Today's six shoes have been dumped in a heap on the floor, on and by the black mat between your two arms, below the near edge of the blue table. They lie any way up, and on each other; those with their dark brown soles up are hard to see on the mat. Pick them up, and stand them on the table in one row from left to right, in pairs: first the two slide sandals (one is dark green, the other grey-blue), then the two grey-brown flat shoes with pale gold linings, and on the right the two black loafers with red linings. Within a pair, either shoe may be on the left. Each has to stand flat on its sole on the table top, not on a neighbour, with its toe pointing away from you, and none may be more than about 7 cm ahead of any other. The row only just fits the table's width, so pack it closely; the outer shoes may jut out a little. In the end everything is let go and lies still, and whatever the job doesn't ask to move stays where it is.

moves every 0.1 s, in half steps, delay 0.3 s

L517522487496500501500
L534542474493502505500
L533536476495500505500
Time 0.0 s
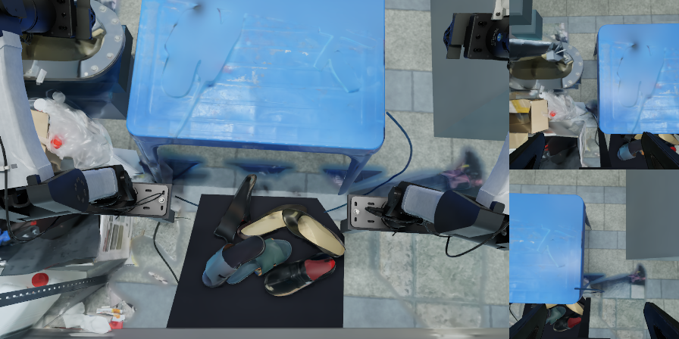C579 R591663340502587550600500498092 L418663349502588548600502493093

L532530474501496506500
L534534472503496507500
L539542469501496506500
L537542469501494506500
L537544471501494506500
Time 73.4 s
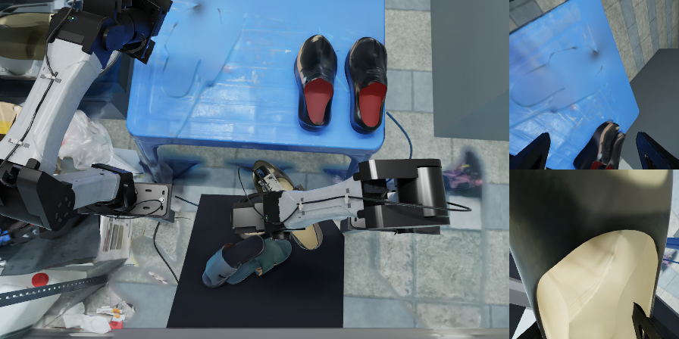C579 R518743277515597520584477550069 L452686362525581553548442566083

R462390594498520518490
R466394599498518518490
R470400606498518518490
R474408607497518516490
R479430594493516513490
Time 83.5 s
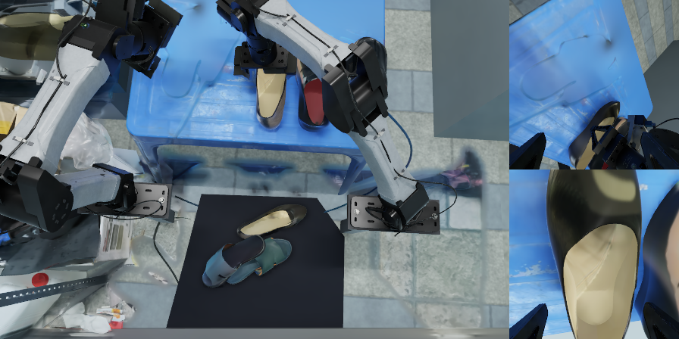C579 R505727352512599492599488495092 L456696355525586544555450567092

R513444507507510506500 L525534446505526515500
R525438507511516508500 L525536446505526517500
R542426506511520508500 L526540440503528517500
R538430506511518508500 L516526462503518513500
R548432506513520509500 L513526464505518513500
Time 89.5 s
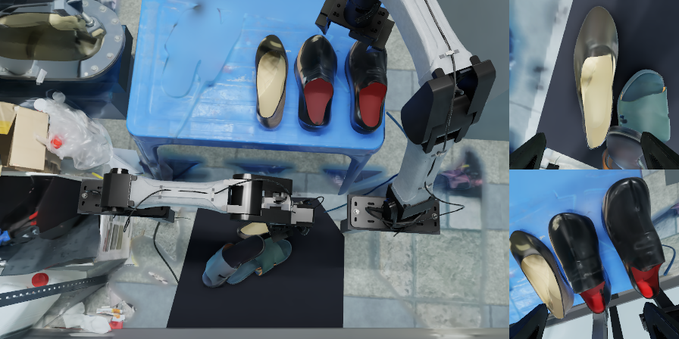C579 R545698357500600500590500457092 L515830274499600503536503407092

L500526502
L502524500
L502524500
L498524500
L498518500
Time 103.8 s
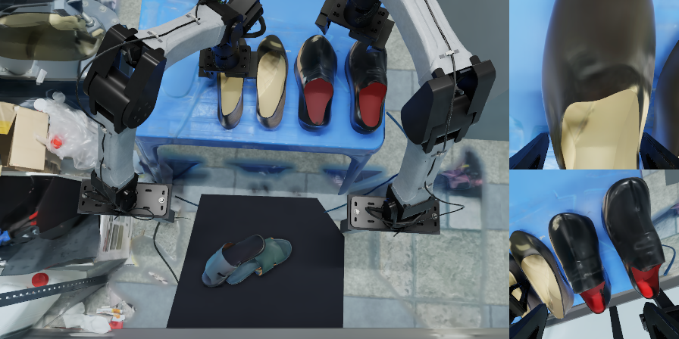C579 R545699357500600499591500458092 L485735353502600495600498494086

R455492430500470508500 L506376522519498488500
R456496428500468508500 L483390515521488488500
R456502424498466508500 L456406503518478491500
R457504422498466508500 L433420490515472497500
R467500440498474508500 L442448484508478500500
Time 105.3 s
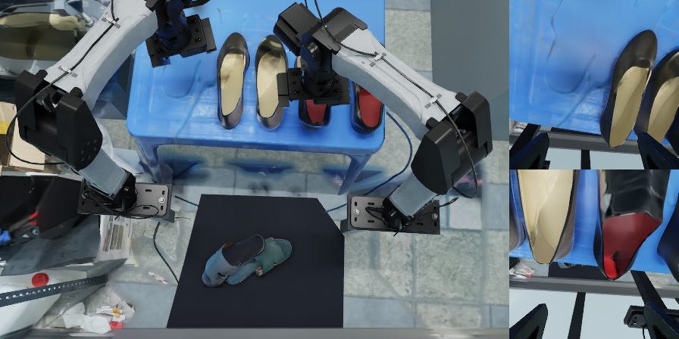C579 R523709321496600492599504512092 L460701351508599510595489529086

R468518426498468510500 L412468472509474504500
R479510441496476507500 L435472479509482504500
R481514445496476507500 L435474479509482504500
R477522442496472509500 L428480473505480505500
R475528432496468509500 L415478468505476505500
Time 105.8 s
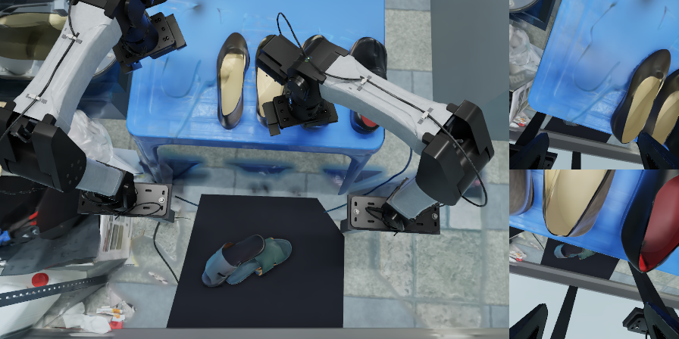C579 R518713312495599490596507527092 L448696349507599515590487541086

R476536428494466509500 L415472466509476504500
R477542430492466509500 L415472464510476502500
R479544432491466506500 L419474465508478502500
R481548435491464506500 L421472466510480502500
R483554435491464506500 L425472466510482502500
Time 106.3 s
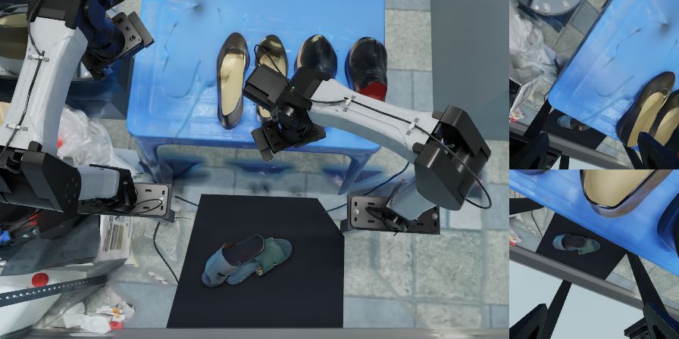C579 R513721303493599488589512544092 L433691345504598520580485558086

R486558438491464504500 L431468468510484502500
R486562438491462504500 L439474469508486502500
R484568438491460506500 L444478472508486502500
R491562445491464504500 L458478477508490502500
R495566446489464504500 L479480483507498504500
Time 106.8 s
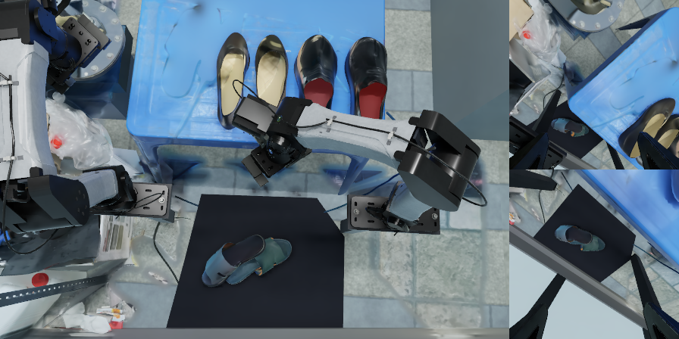C579 R507730293489598484577518562092 L416687339499597523567483573086

R492570449491464504500 L495484493507506504500
R496572448489464504500 L501484496507508504500
R498576449489462502500 L501484496507506504500
R498578451489462504500 L501486496507506504500
R497578453489462504500 L501486496505504503500
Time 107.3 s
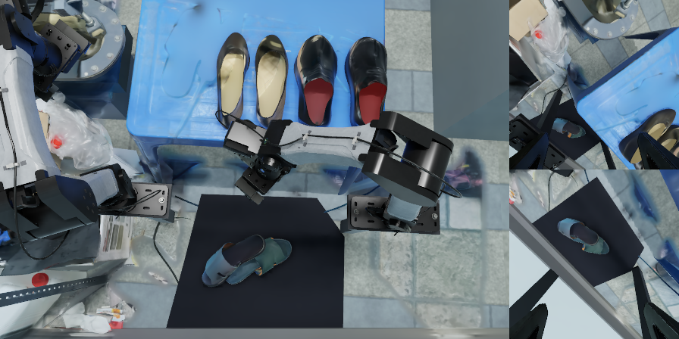C579 R502744286488597480561524576092 L410686337498597524562482577086

R503580454487462503500 L500488498506504501500
R503582456489462506500 L500494500
R503580456489462506500 L500494500
R505580456487460505500 L502496500
R502580458487460505500
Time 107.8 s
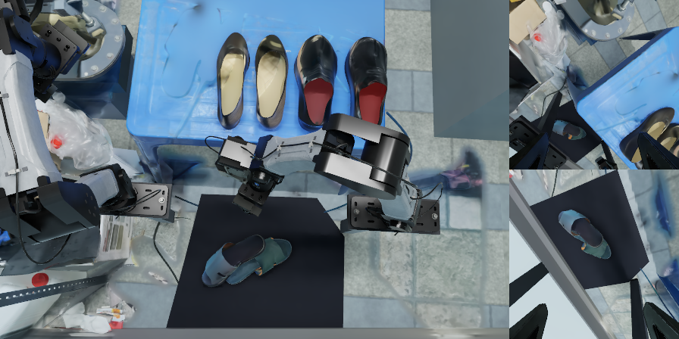C579 R499763281488596473540529587092 L410685336498596527563481575086

R495576464488460510500
R484574466489460514500
R480572469489460516500
R484572468489462516500
R486574469489462516500
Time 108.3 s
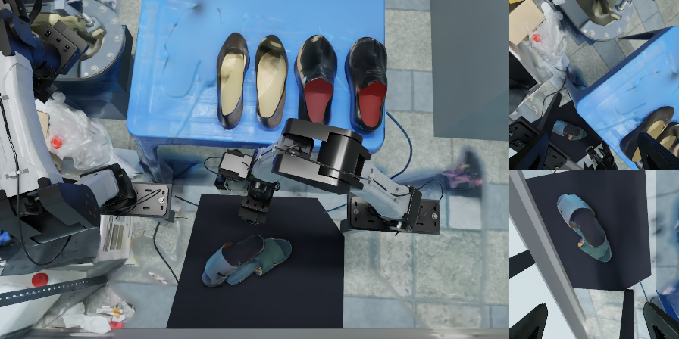C579 R500779277491594467522534591092 L411684336498596527564481575086

R488576469486460518500
R490574469487462516500
R492574470486462518500
R490574469486462520500
R491570472486462520500
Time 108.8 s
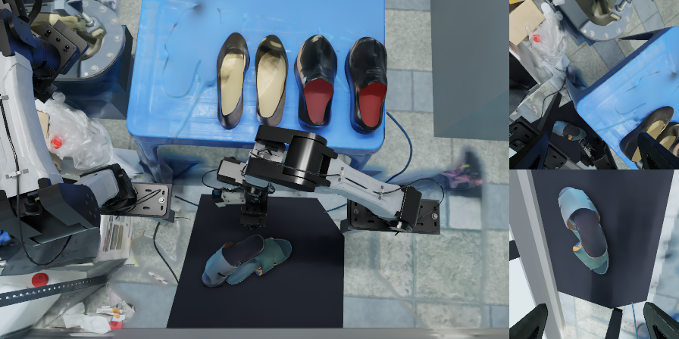C579 R498799275492591460498540592092 L411684336498596527564480574086

R494572468484462519500
R493572466483462521500
R492560468486466520500
R496554460487474516500
R491546455489480512500
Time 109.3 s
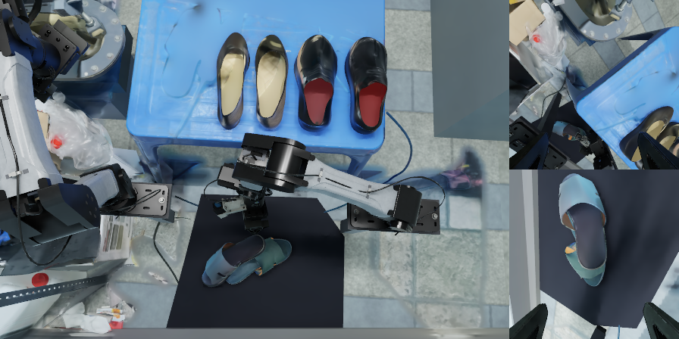C579 R497814272492588454477544587092 L411684336498596527564480574086

R492542451490486508500
R496530458491490506500
R499524465491494504500
R496520469491496502500
R497518467492496500500
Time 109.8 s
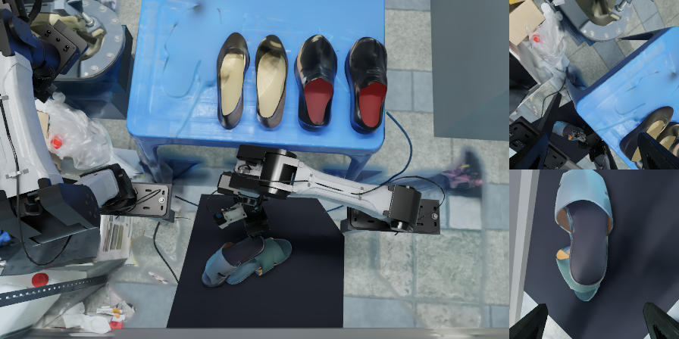C579 R496826268492586450465544583092 L411684336498596527564480574086

R499514467492498500500
R500512469492500500500
R502512472492500498500
R502512472492500498500
R502512470492500498500
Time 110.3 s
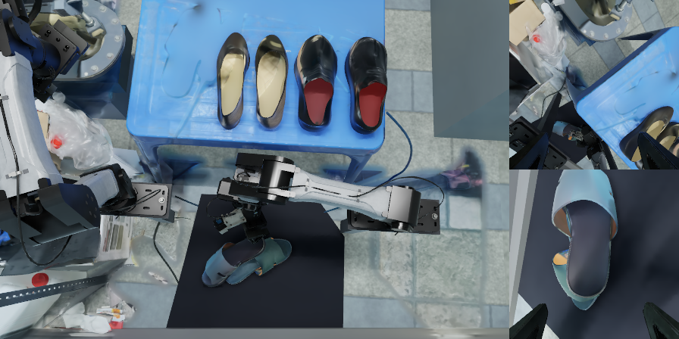C579 R495830265491586450463544582092 L411684336498596527564480574086

R501508474492500498500
R503504476492500498500
R502498480494500499500
R502498480494500499500
R502498480494500499500
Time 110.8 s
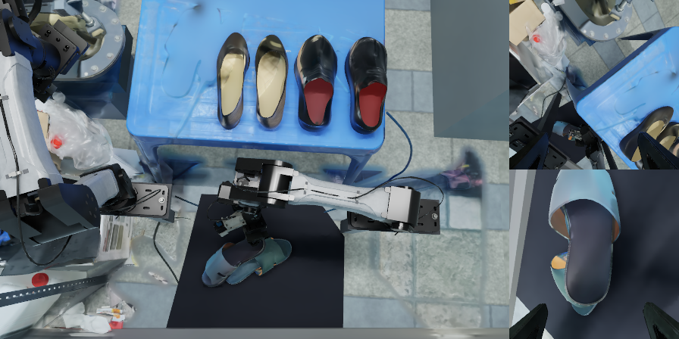C579 R495832264492586450463544582092 L411684336498596527564480574086

R504498482494500499500
R503498486494500501500
R504498491
R506500493
R507500495
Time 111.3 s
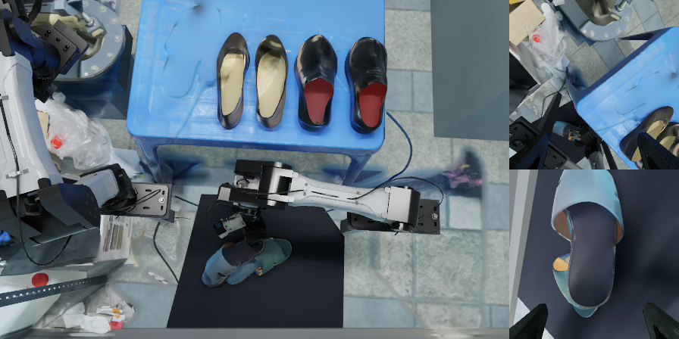C579 R495832262491585449463545581092 L411684336498596527564480574086

R507502497
R506502499
R506502499
R504500501
R504500501
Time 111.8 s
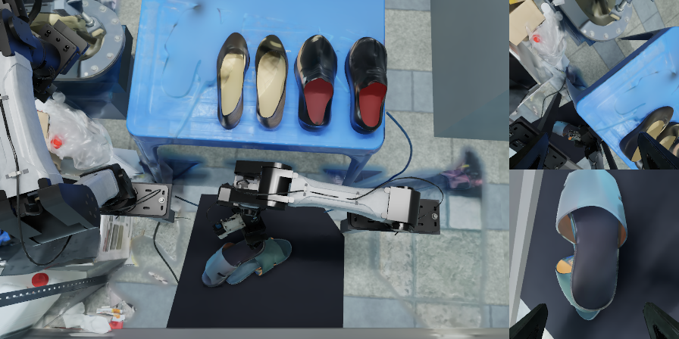C579 R495832261491584447463546580092 L411684336498596527564480574086

hold
hold
hold
hold
R495512493
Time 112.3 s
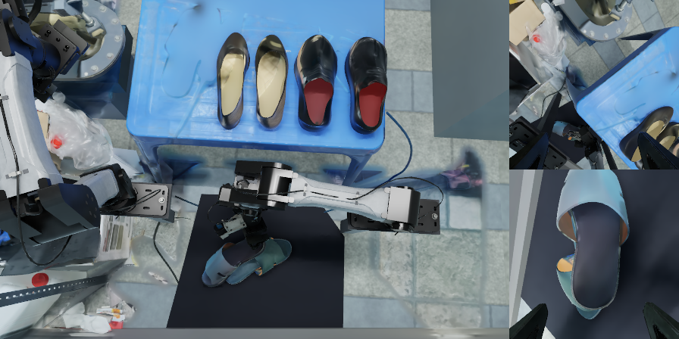C579 R496832261492584447463547580092 L411684336498596527564480575086

R493524486
R490538478500498502500
R483542474
R477540473499500506500
R475538474
R477524483
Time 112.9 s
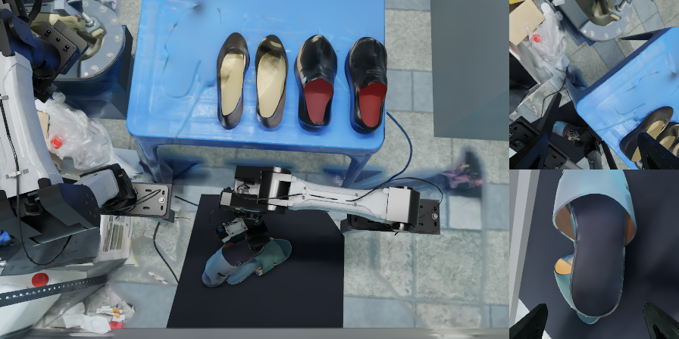C579 R497838258493584447462547580092 L411684336498596527564480575086

R480520486
R478518485
R477518485
R480516486
R482512490
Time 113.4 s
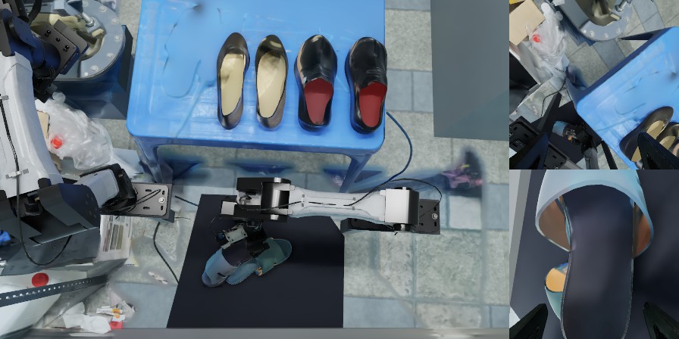C579 R495845254492584447461546580092 L411684336498596527564480575086

R480512490
R480512490
R480512490
R483508492
R482502496
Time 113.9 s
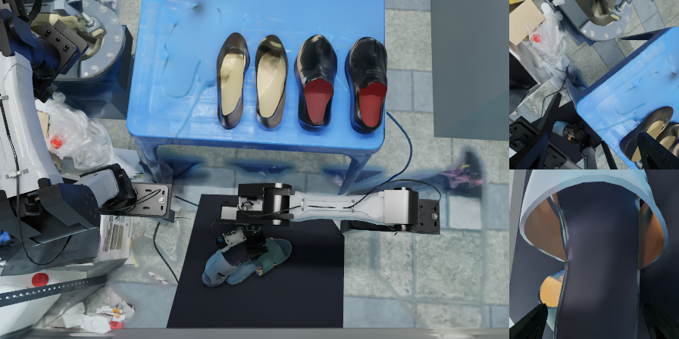C579 R495848251492584447461547580092 L411684336498596527564480575086

R482500498
R482498500
R482498500
R484498499
R488498500
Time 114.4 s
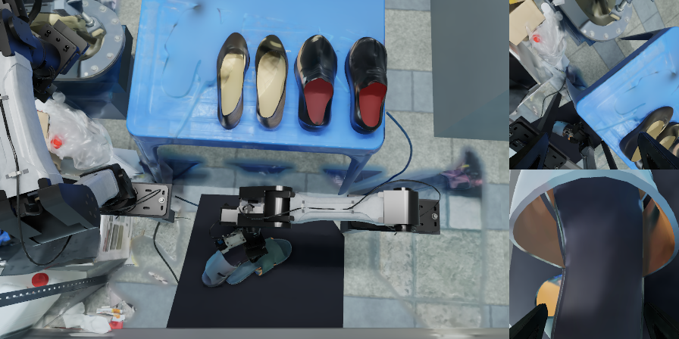C579 R495850251492584447462547580092 L411684336498596527564480575086

R494498499
hold
hold
R498500500500500500460
R500500500500500500460
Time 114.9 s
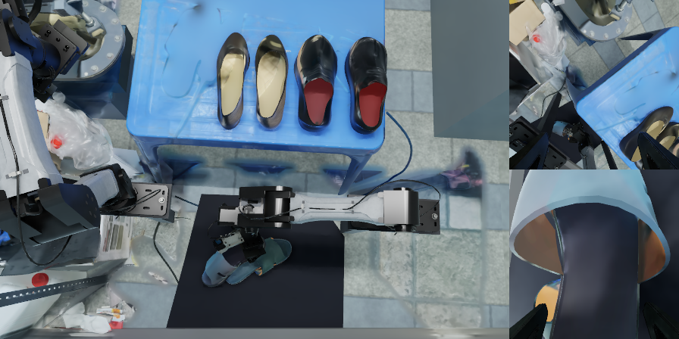C579 R493849251490584447461546580092 L411684336498596527564480575086

R500500500500500500460
R500500500500500500460
R500500500500500500460
hold
hold
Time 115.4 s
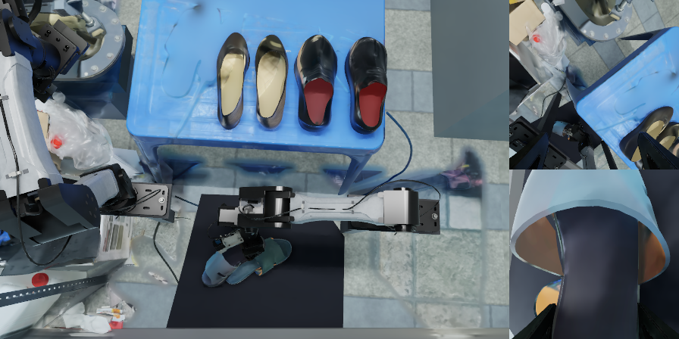C579 R493849250490584447461546580074 L411684336498596527564480575086

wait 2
R483454503499500504490
R465410503501500506490
R463376503500500508490
R449360502500500512490
R440350506505508513490
R446348514511518508490
R463348519516528501490
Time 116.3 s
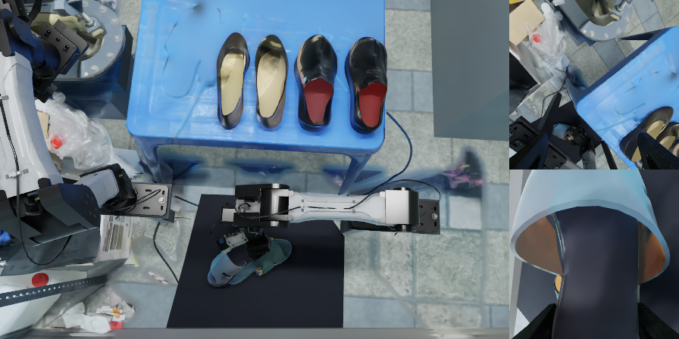C579 R497838251494585448464547581074 L411684336498596527564480575086

R477348522517536497490
R483346525519540496490
R484346527519542498490
R486346530520542500490
R493350533521544498490
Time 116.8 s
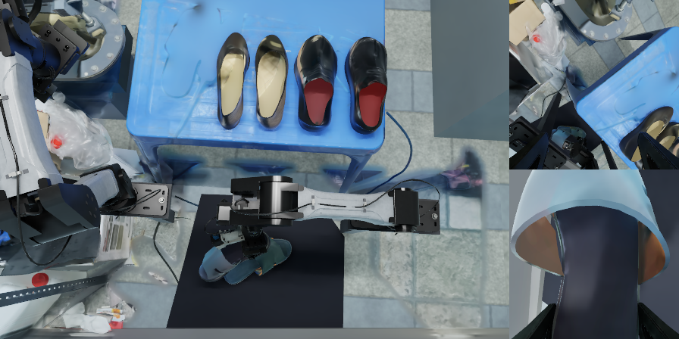C579 R496808254490590459481539590074 L411684336498596527564480575086

R499354535521544498490
R501356537522544502490
R502358539524546505490
R502362539524546505490
R500364541524548505490
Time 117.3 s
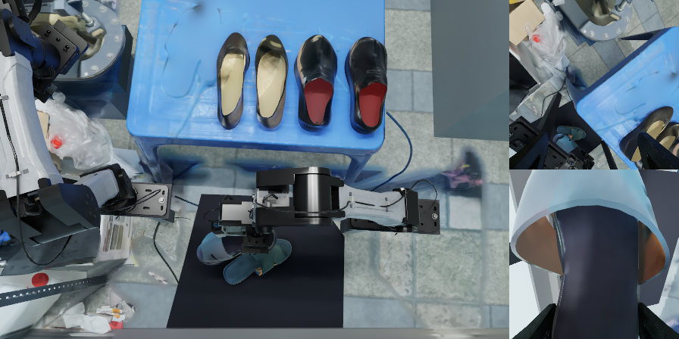C579 R499783258488595472505529596074 L411684336498596527564480575086

R499364545525548507490
R490360547526548513490
R481356551527548516490
R477358554527550516490
R466356558529550520490
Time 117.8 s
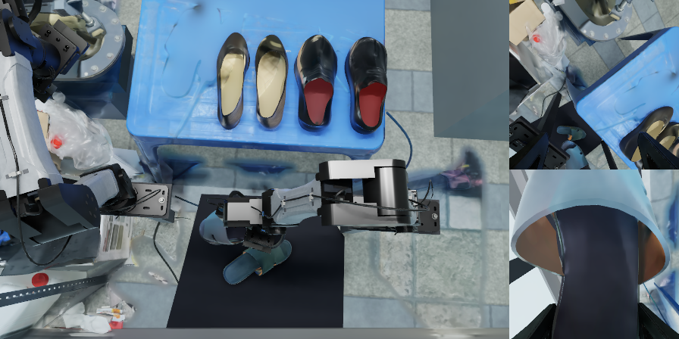C579 R502757262486598487531517593074 L411684336498596527564480575086

R443350562531548527490
R434344566532548531490
R418348573532548531490
R412354580532548531490
R432392566527536528490
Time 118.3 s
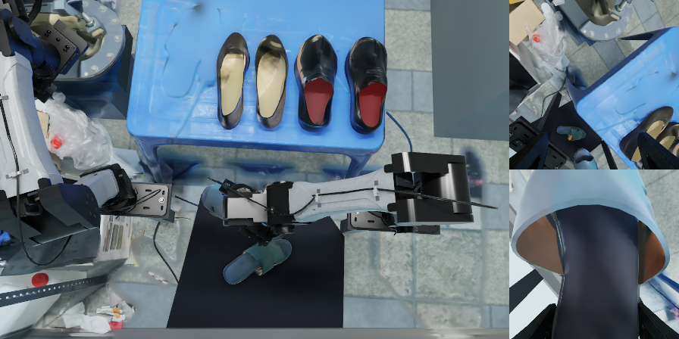C579 R501733270485599505556504583074 L411684336498596527564480575086

R430412582528538524490
R431424596529544516490
R423428609529546516490
R424432611529544518490
R437440608529542516490
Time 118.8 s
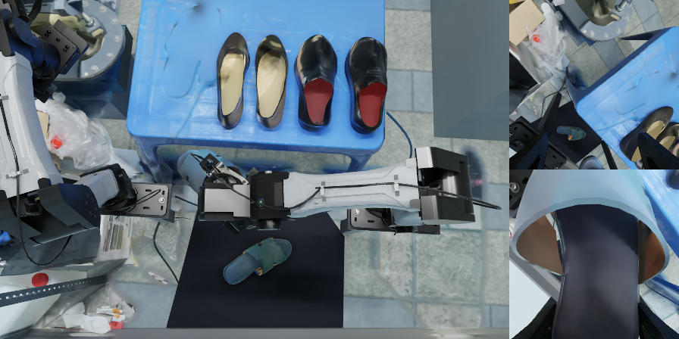C579 R487715278479596519572502570074 L411684336498596527564480575086

R445454609528542514490
R449460610528542512490
R455462613526542511490
R458466616526542511490
R462470619526542511490
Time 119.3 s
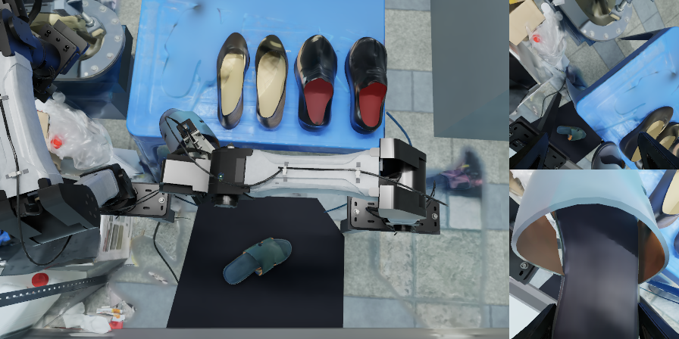C579 R473711293481593533586500551074 L411684336498596527564480575086

R464472617527540509490
R470478618527540509490
R474482619529540510490
R478482620529542510490
R489476594527532508490
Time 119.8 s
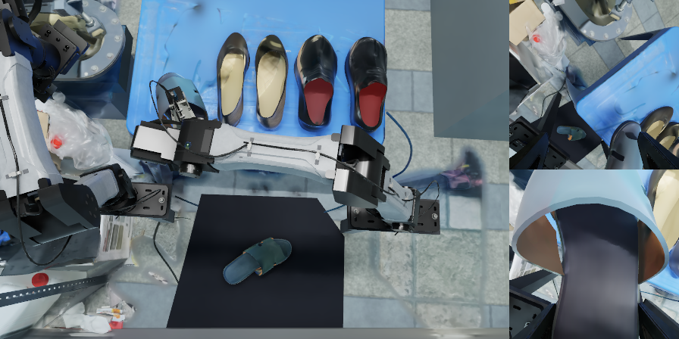C579 R464713309488590541595499531074 L411684336498596527564480575086

R491476594527532509490
R493476593527530509490
R490478598527530509490
R501480594525530505490
R503478584525526505490
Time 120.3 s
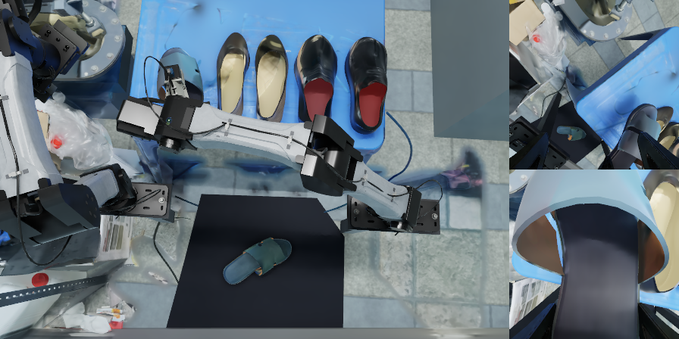C579 R459716323493588547599500514074 L411684336498596527564480575086

R504474572525522507490
R505468564523520507490
R506466560524518505490
R508468561524516505490
R510470559524516503490
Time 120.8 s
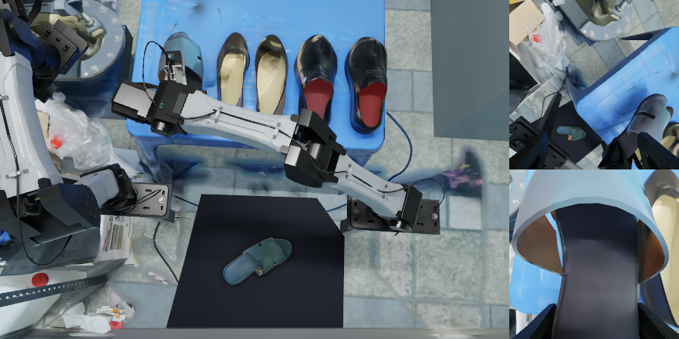C579 R457720331497586550600501503074 L411684336498596527564480575086

R510470559522516502490
R508468559522516504490
R512468553522514502490
R513464547522512502490
R512462543522510502490
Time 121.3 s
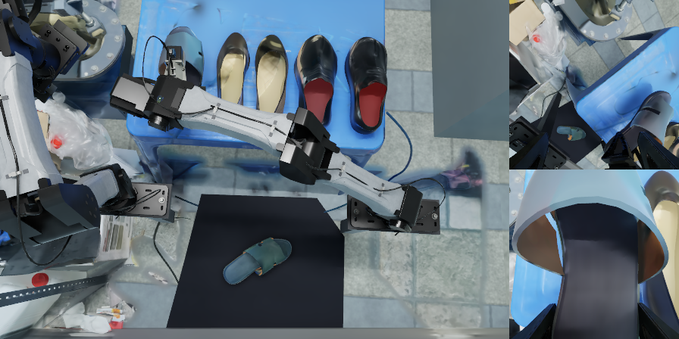C579 R456722335499586551600502498074 L411684336498596527564480575086

R512460541522508502490
R512460541520508500490
R516462540520508500490
R515464536518508500490
R509470528516506501490
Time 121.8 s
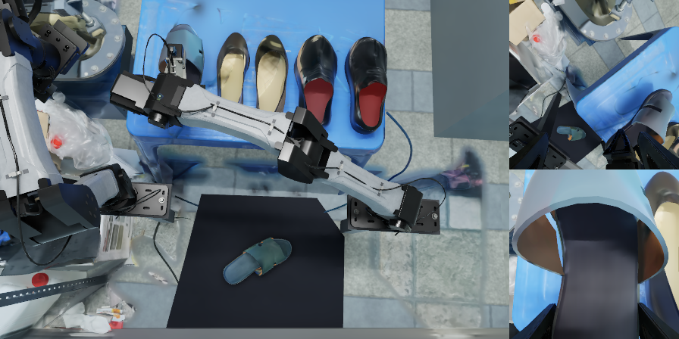C579 R456722337499585553600504497074 L411684336498596527564480575086

R509474516513504498490
R505478507508502500490
R500480502
R498484498
R495484497
